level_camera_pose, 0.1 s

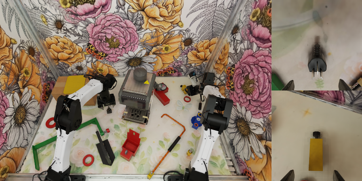R 368 810 683, -23 72 66, 94 0 34, 53. L -184 818 542, 0 100 1, 98 0 22, 62. Camera 883, 0 77 64, 100 1 0
R592702421477572566594500534053 L454705385500600501598500522062

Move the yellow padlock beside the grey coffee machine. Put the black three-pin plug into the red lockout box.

R592703422476570567594499534052 L454705386500600500598500522062
